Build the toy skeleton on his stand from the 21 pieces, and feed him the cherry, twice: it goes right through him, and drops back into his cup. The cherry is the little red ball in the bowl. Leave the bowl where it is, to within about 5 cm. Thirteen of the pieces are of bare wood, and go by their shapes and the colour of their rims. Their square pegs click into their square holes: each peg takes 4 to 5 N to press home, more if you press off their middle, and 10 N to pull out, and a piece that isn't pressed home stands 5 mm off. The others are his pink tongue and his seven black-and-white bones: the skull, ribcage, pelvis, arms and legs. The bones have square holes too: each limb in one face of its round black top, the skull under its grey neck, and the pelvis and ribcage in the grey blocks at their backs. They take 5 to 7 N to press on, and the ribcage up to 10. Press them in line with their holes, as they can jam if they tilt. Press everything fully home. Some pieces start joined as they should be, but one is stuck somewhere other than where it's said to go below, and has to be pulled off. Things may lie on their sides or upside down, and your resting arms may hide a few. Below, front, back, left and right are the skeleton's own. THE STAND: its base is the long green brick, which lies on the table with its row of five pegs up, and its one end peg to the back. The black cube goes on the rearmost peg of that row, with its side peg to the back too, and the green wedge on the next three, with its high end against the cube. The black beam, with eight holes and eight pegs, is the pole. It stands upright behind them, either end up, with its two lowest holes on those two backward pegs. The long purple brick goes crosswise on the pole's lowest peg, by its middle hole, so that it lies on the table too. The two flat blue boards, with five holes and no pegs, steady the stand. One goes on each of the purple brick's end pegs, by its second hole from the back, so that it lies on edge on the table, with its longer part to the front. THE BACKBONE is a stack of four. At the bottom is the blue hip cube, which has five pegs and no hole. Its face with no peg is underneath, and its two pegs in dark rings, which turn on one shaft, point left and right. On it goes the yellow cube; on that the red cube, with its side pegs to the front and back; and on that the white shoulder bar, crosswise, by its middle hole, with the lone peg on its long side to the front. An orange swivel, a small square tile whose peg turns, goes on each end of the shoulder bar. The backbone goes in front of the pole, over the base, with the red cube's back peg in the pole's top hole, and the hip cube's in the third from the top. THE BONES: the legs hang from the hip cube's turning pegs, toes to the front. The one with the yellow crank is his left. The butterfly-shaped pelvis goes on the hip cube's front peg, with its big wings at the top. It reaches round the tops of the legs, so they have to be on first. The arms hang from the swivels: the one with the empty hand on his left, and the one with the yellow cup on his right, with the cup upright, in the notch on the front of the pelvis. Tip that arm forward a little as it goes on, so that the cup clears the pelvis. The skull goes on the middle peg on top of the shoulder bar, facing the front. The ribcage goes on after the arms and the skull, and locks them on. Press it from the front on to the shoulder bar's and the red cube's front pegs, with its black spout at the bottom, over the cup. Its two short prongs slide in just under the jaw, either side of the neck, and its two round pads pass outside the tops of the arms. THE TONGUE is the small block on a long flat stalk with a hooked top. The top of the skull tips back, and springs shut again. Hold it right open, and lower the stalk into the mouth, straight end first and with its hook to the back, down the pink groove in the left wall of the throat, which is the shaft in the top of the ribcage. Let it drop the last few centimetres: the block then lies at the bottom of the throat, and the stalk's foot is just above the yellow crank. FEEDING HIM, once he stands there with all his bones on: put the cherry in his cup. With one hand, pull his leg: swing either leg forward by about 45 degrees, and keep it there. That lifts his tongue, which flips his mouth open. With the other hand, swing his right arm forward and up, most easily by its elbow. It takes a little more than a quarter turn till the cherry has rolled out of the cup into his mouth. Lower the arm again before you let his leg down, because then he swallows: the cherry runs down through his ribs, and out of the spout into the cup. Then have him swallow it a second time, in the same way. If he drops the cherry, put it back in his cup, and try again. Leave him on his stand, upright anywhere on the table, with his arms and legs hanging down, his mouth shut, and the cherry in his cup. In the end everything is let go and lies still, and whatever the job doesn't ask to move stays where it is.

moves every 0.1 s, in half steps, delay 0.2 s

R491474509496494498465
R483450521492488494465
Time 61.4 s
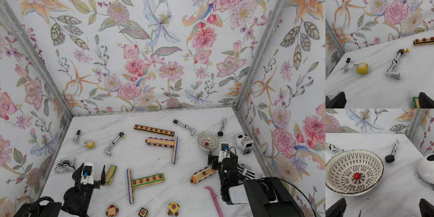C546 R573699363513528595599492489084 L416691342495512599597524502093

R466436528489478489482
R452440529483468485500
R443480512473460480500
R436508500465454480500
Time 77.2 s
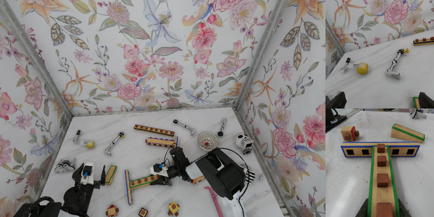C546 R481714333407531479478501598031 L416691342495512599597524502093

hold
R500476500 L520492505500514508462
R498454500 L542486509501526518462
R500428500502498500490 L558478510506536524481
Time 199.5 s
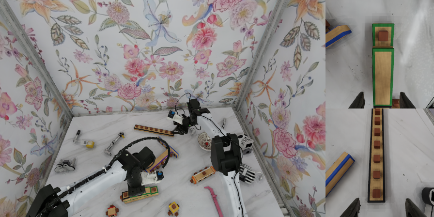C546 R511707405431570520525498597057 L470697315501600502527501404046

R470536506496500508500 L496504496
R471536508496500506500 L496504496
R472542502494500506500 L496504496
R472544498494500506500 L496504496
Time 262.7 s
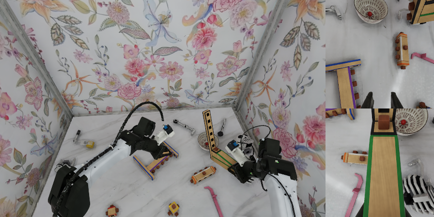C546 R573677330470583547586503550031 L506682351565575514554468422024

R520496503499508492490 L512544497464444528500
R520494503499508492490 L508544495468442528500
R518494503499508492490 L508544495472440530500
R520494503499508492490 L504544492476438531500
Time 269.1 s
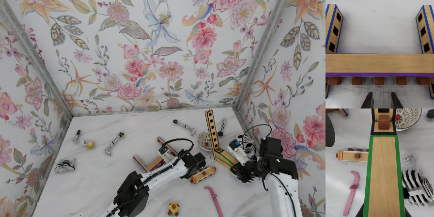C546 R575676330474585546588501547031 L500711351452573549571500570024

hold
hold
hold
hold
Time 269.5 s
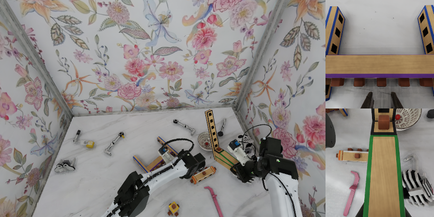C546 R575676330474585546588501547031 L500711351451572549571501570024

L496504502
L494508506
L491512509
L489514513
L491510513
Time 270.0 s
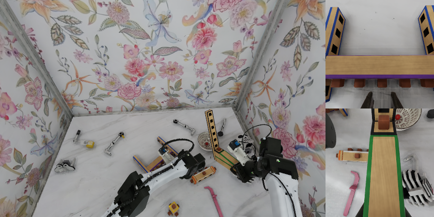C546 R575676330474585546588501547031 L499712351450572549571502570024

L491508513
L493506514
L495502512
L497496512
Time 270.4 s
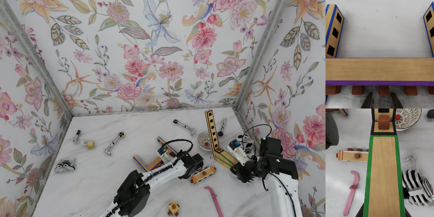C546 R575676330474585546588501547031 L497715352449571548571503570024

L499490510
L500488508
L500488506
L500488506
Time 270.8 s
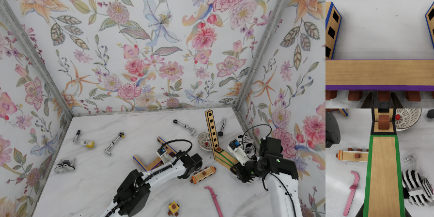C546 R575676330474585546588501547031 L497716353450572548571503570024

L500486506
L500486504
L500488504
L500488506
L500488506
L500486504
L500486506
L500488506
L500486506
L500488504
L500486504
L500488506
L500486506
L500486504
L500486506
L500488504
L500488504
L500488506
L500488504
L500486504
L500486504
L500488504
L500488506
L500486506
L500486504
L500486504
L500488506
L500488504
L500486504502500496476
L500486504502500496476
L498488504502500496488
L498488504502500496488
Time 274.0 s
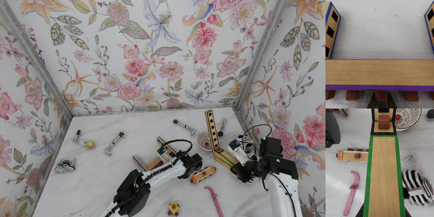C546 R575676330474585547588501547031 L497716353450571549571502570013

L498488504502500496488
L498486504
L498488504
L500488504
L500488504
L500488504
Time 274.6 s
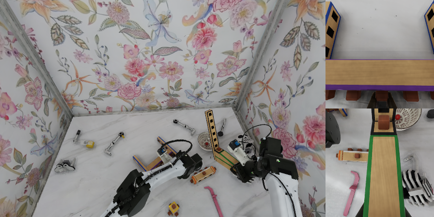C546 R575676330474585547588501547031 L497716353450571549571502570013

L500488504
L500488504
L500488504
L500488502
L500488502
L500488502
L500488502
L500488502
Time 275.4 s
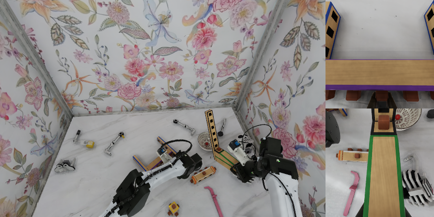C546 R575676330474585547588501547031 L497716353450571549571502570013

L500488502
L502488500
L504490498
L506490498
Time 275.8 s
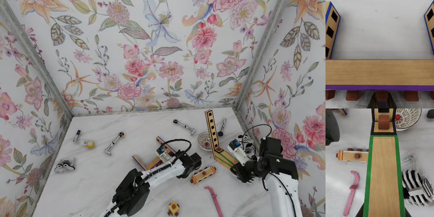C546 R575676330474585547588501547031 L496716354450571549571502571013

L506492496
L506492496
L506456498498504498490
L504418498494508498490
L504400498482524495490
